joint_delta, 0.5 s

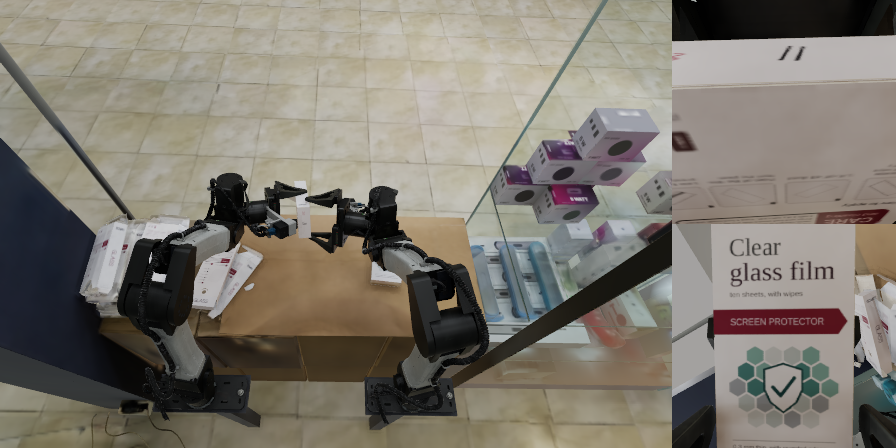R joints 14 95 50 29 -62 104, 359 1 206, 23 96 -13, -48 0 -87, 93. L joints -9 104 57 26 63 82, 406 25 182, 27 -95 -16, -48 1 -88, 81. Camera -129 -47 943, 54 -1 -84, 1 -100 2

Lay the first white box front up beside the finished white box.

R509497499510508505501 L503500502492501503498
